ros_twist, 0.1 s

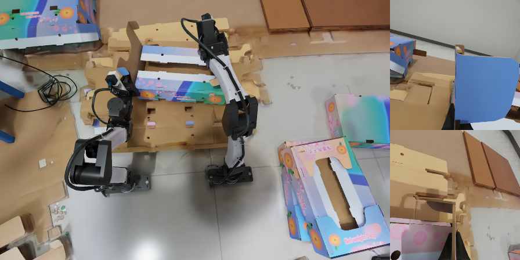R 528 -212 285, 74 -42 -53, -10 -85 52, 3. L 407 180 253, 99 -9 13, -13 -96 26, 3. Camera -151 -29 1017, 36 -6 -93, -8 -100 3

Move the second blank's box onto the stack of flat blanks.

right_twist: {linear: {x: -0.002, y: -0.003, z: -0.013}, angular: {x: 0.00, y: 0.00, z: 0.00}}
right_gripper: {position: 0.000}
left_twist: {linear: {x: 0.001, y: 0.000, z: -0.017}, angular: {x: 0.00, y: 0.00, z: 0.00}}
left_gripper: {position: 0.000}
